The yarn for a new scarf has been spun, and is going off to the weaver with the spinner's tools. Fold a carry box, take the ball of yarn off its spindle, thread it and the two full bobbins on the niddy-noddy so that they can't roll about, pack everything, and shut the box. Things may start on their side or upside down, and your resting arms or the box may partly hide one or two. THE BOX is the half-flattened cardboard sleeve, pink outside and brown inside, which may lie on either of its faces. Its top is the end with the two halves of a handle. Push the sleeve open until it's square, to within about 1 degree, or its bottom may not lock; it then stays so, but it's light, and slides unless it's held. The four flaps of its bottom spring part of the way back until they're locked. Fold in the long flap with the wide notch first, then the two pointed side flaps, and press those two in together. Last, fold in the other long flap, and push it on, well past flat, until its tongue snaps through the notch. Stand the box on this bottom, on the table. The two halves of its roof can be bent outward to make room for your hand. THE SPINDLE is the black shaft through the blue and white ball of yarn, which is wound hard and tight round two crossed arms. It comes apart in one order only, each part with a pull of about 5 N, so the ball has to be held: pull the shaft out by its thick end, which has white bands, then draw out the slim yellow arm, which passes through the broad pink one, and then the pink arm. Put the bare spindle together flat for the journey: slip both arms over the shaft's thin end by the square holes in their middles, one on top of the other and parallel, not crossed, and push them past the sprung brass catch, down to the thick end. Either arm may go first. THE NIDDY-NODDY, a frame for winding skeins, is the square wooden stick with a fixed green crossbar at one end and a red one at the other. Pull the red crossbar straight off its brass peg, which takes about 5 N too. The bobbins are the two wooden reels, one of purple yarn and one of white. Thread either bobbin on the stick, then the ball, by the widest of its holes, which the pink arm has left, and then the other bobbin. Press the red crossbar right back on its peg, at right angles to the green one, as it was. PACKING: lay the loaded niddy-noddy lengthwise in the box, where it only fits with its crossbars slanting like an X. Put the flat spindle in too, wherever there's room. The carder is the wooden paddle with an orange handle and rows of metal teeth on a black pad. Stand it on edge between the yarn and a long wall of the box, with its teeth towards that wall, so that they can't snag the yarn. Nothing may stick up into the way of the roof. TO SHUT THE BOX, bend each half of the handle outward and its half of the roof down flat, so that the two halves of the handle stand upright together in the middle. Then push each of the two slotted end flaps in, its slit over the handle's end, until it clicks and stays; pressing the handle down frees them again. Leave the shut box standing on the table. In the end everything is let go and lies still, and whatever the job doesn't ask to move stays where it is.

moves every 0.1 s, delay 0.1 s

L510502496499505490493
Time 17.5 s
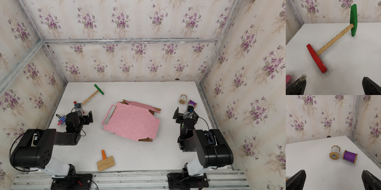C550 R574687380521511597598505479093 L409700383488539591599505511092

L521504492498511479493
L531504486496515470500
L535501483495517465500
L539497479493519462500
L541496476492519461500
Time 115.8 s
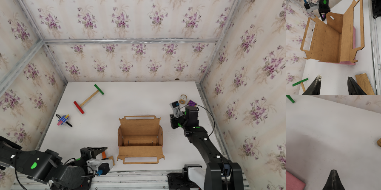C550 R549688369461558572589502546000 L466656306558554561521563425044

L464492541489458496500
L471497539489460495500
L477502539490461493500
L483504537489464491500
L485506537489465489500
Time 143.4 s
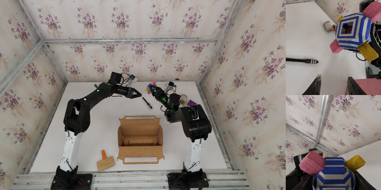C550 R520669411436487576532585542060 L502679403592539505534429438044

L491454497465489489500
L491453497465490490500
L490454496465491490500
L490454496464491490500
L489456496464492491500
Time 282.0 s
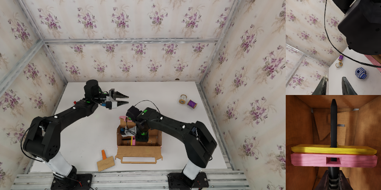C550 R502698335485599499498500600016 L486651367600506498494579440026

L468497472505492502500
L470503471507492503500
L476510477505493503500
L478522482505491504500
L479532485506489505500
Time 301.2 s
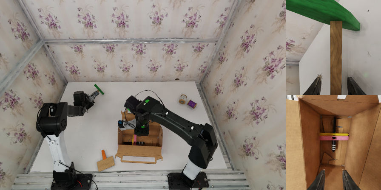C550 R502679335485599500498500600030 L406712423495552585562568462043

hold
hold
L500501500500500500460
L500501500500500500460
L500501500500500500476
L500500500500500500486
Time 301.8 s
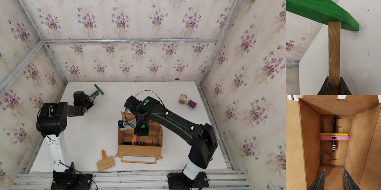C550 R502679335485599500498500600030 L406712423495552585562568462015

L500500500500500500486
L500500500500500500486
R499486507507508506527 L501485497
R498473514513515512527 L502470494500499499490
R498458520519522519515 L511460495499497491490
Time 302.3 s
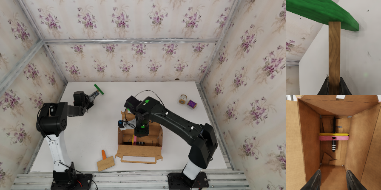C550 R502679336483599502502499600056 L406712422495553585562568461015

R499445524523526524500 L519450497499495484490
R497442528523528527500 L530446503500491473490
R495445532521528527500 L541449506500489466490
R488451540520529529500 L549455503497488460490
R483453547520530531500 L550459498494487458490
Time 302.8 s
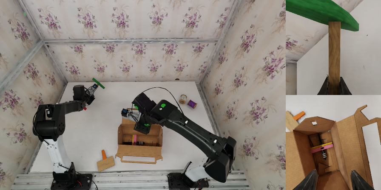C550 R500662342461587531534482592057 L415699425501556583581548467015

R477453552520530533500 L548457494492485457490
R474449557520529536500 L546453491492484457490
R474444557520528539500 L546450488491483457490
R476441556520527541500 L546449485490482458490
R483447545517522535500 L546450482488481458490
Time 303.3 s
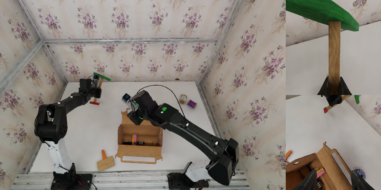C550 R491653358448563558566487574057 L432688424515561578598501481015

R489454535514517528500 L545450479487481459490
R495464524510512519500 L543450474485481460490
R499472518508509512500 L541450471484480461490
R502478513507507508500 L540449467483480462490
R503481511506505506500 L539449464482479462490
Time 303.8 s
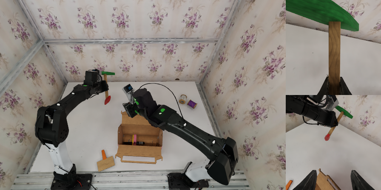C550 R487646364444548567575495566057 L448675419526565572590456507015

R503482510506505505500 L537450460480479463490
R503483509505505505500 L535451457479479464490
R503485508505504504500 L532452454478478466490
R502488505504503503500 L530453451477478467490
R502491503503501502500 L520464461483483476490
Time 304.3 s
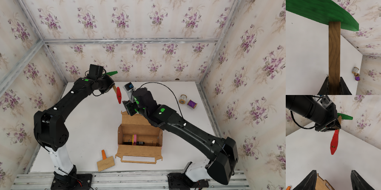C550 R487643367445544571578496562057 L462661408537568563560431540015

R501494501 L509475471489489485490
R501496499 L500485481494493492490
R500497498 L498488486497496496490
R500498498 L499486488499498497490
R500498498 L499485489
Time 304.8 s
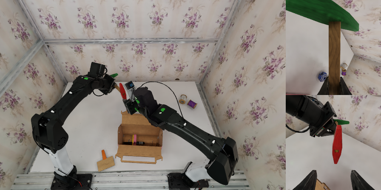C550 R488642367445542572579496562057 L465658403539570560548429552015

R500498498 L500485491
R500498498 L500487494
R500498498 L501492497
R500498498 L502497499
R500499498 L502501500
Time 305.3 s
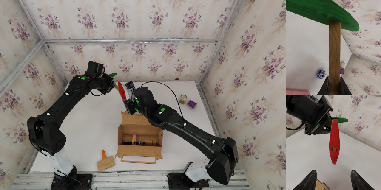C550 R488642367445542572579496562057 L464654401539569561546428552015

L502501501
hold
hold
L501502501
L500503501
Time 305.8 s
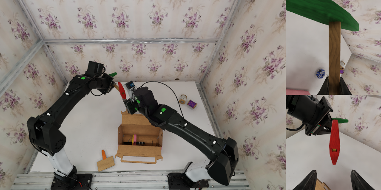C550 R488642367445541573578496562057 L465654401540569561546428552015

L500503501
L500503501
L500503501
L500503501
L500502501
L500502501
L500502501
L500502501
L500502501
R492503512 L500502501
R485505521499501500500 L500502501
R480507528 L500502501
R484505524 L500502501
R487503521501501502500 L500502501
R488498519502501503500 L500502501
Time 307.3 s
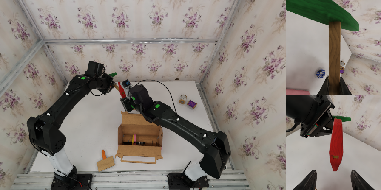C550 R483646372446545571578496562057 L465654401540569561546428552015

R487496521503501504500 L500502501
R489497518502501503500
R491499516502501502500
R491498515502501502500
R491498515502501503500
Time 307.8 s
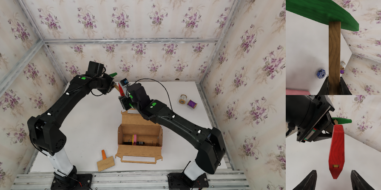C550 R481647376446544572578496562057 L465654401540569560546428552015

R491499516
R491500516
R491499516
R492498513
R494498511
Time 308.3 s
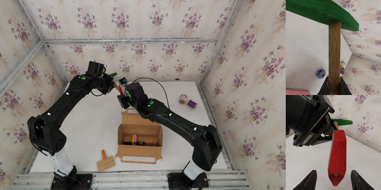C550 R479648379445543572579496562057 L465654401540569560546428552015

R495497509
R496496509
R496497509
R496497509
R497498507
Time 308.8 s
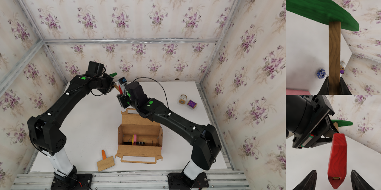C550 R478647380445542572579497562057 L465654401540569560546428552015

R498499505
R499499502
hold
hold
hold
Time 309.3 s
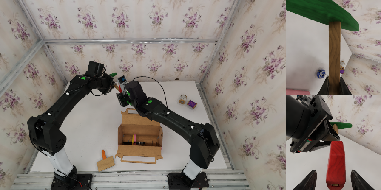C550 R477647381445541573579497561057 L465654401540569560546428552015

hold
R500501500500500499460
R500501500500500499460
R500501500500500499461
R499501498500499500475
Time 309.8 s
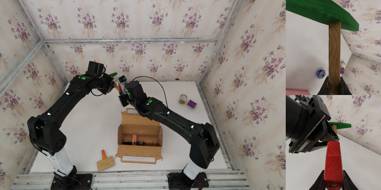C550 R478647381446541573579497561026 L465654401540569561546428552015

R499501498500499500475
R499501498500499500475
L500500500500499500524
L500500500500499500524
L500501499500499500520
L500501499
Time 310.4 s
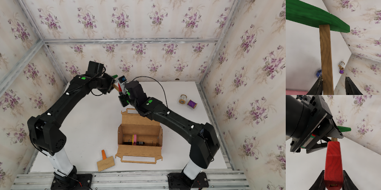C550 R477647381445541573579497561026 L465654402540568561546427551037

L500502498
L500502498
L500502498
L500502498
L493490488500501501500
L486478478500502501500
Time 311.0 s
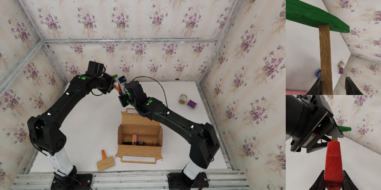C550 R477647381445542573579497562026 L465654402540568561546427551037

R504506509498496495490 L488478483505508503519
R507511517496492490490 L492479492511513505519
R517521529491484484490 L499491509516519507511
R525529537488478480490 L505504523519523509500
R534532531485472482490 L509509531524526510500
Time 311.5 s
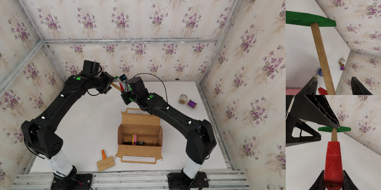C550 R482652391444552565572492569026 L464649400545564562555425537056

R537534521483468486490 L512513536527528511500
R540537508481465493490 L512515536529528513500
R540538502481464499490 L512512535531528513500
R543540497482466507490 L510509532534527513500
R545540494483468514490 L508507529536526513500
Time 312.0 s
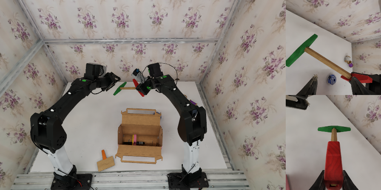C550 R503667406436568536548499588026 L468656411558552563570428496056

R548532492487472523490 L506508527537525513500
R549521493491476530490 L505508525538525514500
R538506491495482529490 L504509522539524514500
R525494491498486527490 L503509519540523515500
R505486487498489521490 L501510515541522515500
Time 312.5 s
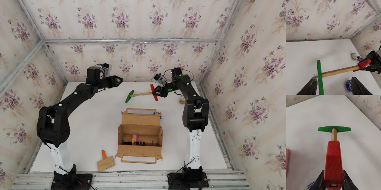C550 R528681410418554516529516594026 L470662419568537563572450452056

R492482485498491516490 L500509512542522515500
R488485485496494512490 L499510508543521515500
R491488487495496509490 L498511506544520515500
R492490488494497508490 L497512502545519516500
R492491489494497507490 L496513500545518516500
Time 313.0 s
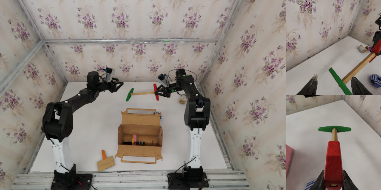C550 R527679409413547513522514596026 L470669422578522559562490422056

R493492490494497506490 L494513496546517516500
R495494492495498505490 L493513494546516516500
R497496495496499503490 L492515490546515516500
R499501497497500502490 L492516488547514516500
R500503499 L491518484547514516500
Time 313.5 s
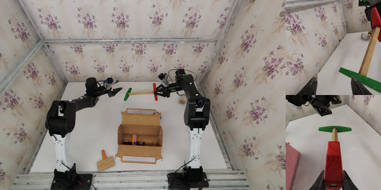C550 R525676406410542509519520596026 L468675420585509552544540420056

R500503501 L490519482547513515500
R501504501 L490520479547512515500
R501504501 L489521477548511515500
R501503501 L489522474548511515500
R501502501 L489522473548510515500
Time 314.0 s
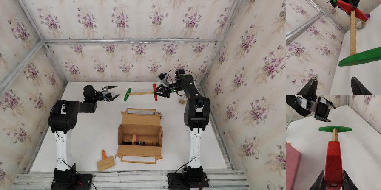C550 R525676406410542509518520596026 L466683413591499541524583449056

R501502500 L491516480535507511500
R501502500 L494510488523505507500
R501502500 L496505494513503504500
L495506497506502502500
L495508499
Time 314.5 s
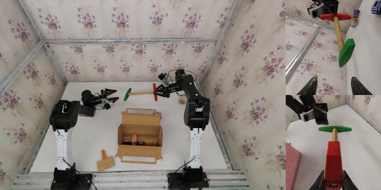C550 R525676406410542509519521596026 L465684407594495534514596476056

L495510500
L495510501
L497507501
L499502501
hold
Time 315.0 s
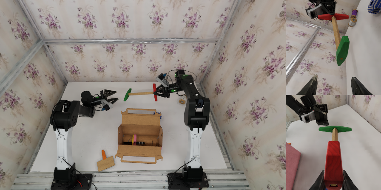C550 R525677406410542508519521596026 L463687407594496534513596476056

hold
L513506505500500496500
L524512508500501492500
L524512508499501492500
L529506508499500492500
L528493508501499492500
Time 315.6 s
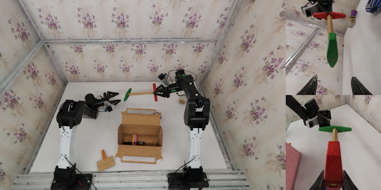C550 R525677406410542508519521596026 L469695409594492532517595473056

L522487511503498493500
L520490510501498495500
L517493509499498496500
L516493509499498497500
L513495507498499497500
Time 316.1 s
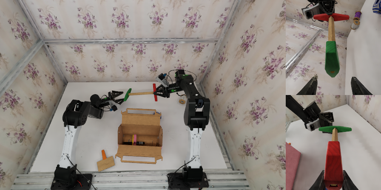C550 R525677406410542508519521596026 L476692412594487532521595477056

L512497506497499498500
L511498506497498498500
L512498507497498499500
L514498507497499499500
L514498507497499499500
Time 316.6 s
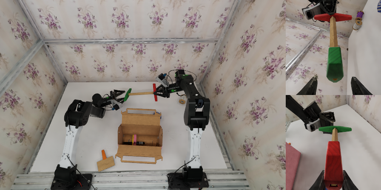C550 R525677406410542508519521596026 L479691413594486532522595477056

L511499506
L509500505498498499500
L506501504
L506501504
L505500504
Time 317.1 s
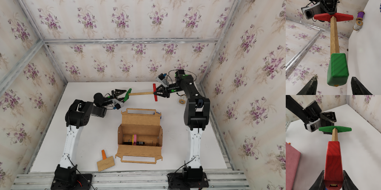C550 R525677406410542509519521596026 L480690413594486532522595476056

L506500504
L505500503
L503500502
hold
hold
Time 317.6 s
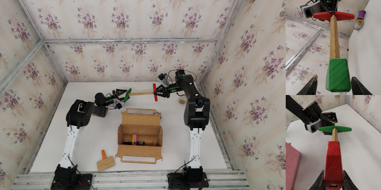C550 R525677406410542509519521596026 L482690414593486533523594476056

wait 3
L499500497
L499500495
L499500495
L499500495
L499500495500500500460
L499500496500500500460
L500498497501500500461
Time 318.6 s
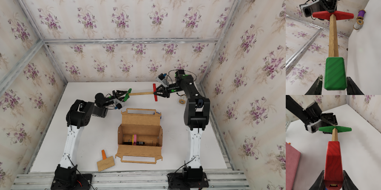C550 R525677406410542508519521596026 L482692414593486534523594475026

L500496498501501500474
L500496498501501500475
L500496498501501500475
L500496498
L500496498
L500496498
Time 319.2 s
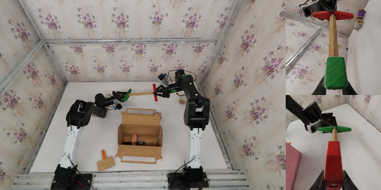C550 R525677406410543508519521596026 L482692413593486534523594475026

L500496499
L500496499
L500496499
L500496499
L500496499
L500496500
L500496500
L500496499
L501496499
L501496499
L500497500
L500497500
L501497500
L501497500
L501497500
L501497500
L501498500
L501498500
L501498500
L501498500
L501498500
L501498500
L501498500
hold
L501498500
L501498500
R502499501 L497501502500499500490
R504498501 L494503505499498500490
R506498502500501499490 L491505507498497500490
R508498502 L488509509496496500490
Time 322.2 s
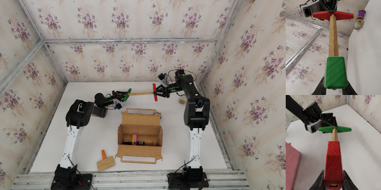C550 R525676406410542509518520596026 L481690414593486534523594476026

R512499501 L484512508496496500490
R515498501500502499490 L483514508495496500490
R517498500 L480516508495496501490
R520498501 L477517509495496501490
R522497501500503499490 L475517510495495500490
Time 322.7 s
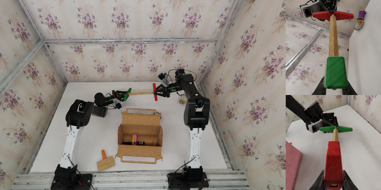C550 R525675405409542507517520596026 L481690414594486532523594476026

R525496502500503499490 L472519511495495500490
R528497504500504499490 L470520512494494500490
R529499505500505498490 L469522512494494501490
R528500505499505498490 L470524512493493501490
R528500505499506498490 L470525513493493501490
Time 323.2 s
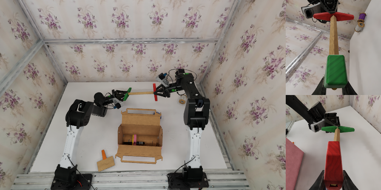C550 R525674404409541505514520597026 L481688413594485530523594477026

R527500506499506498490 L470525514493492501490
R527500506499506498490 L470525514493492501490
R528500506499506498490 L470525514493492501490
R527500506499506498490 L470526514493492501490
R527500506499506497490 L469526514493492501490
R527500506499506497490 L470526514493492501490
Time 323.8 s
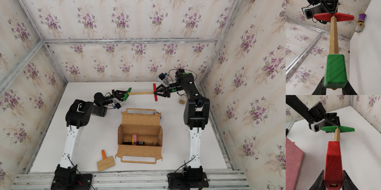C550 R525674404409541505514520597026 L481688413594484530523595477026

R527500506499506497490 L470526514493492501490
R527501506499507497490 L470526514493492501490
R527501506499507497490 L470527514493492501490
R527501506500508496490 L470527514493492501490
R527501506500509495490 L470527514493492501490
R527501506500510494490 L470527515493492501490
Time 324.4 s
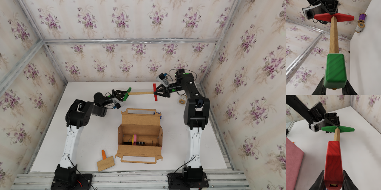C550 R525675404408539505514520597026 L481688413594485529523595477026

R528499506502511492490 L471526514493492501490
R528497506503511491490 L471525514494491501490
R529497507503512490490 L471524515494491501490
R528497508503511490490 L471524515494491500490
R528497508503510490490 L471524515493491500490
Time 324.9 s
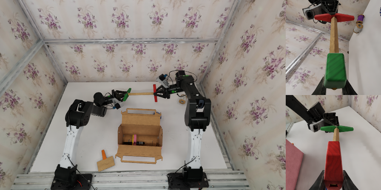C550 R527675404409541510519520596026 L479689413595485529522595477026

R522498506502507492490 L477524513493492500490
R510498500500504494490 L492525507492495500490
R504497497500502495490 L502524502493497500490
R502496496500502496490 L505521500493498500490
R501495496 L505512499496499500490
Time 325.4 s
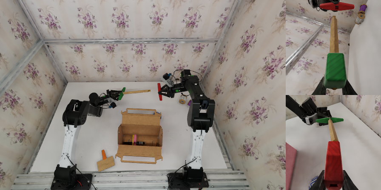C550 R533675406413546516527517595026 L472694417592487537524594474026

R500497498 L504503500
L501498501
R499502500
R499502500
R499502500
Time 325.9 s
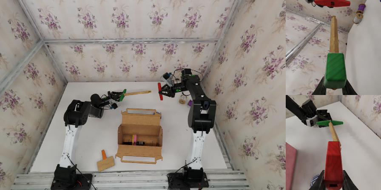C550 R533674406414547518528516595026 L473695417592487538524593473026

R499502500 L500498500
R499502500 L500498500
R499502500 L500498500
R499502500 L500498500
L500498500
L500498500
L500498500
L500498500
L500498500
L500498500
L500498500
L500498500
hold
R505518497492503492490
R511535493485507484490
R518549488479510475490
R523558483475512471490
R529558479475513468490
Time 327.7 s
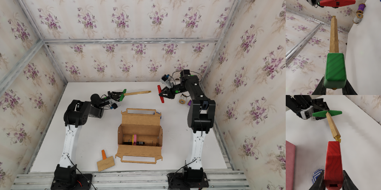C550 R536683403423563515537523590026 L473695417592487538524593473026

R533557476475513466490
R538552474476513464490
R541546472477512463490
R544542470478511463490
R546538467479510462490
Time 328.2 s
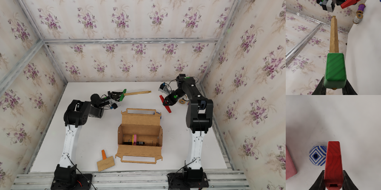C550 R546699395454589503558527577026 L473695417592487538524593473026

R548533465480510461490
R549527465481509461490
R549521467483507462490
R549517469485506463490
R542521473487504469490
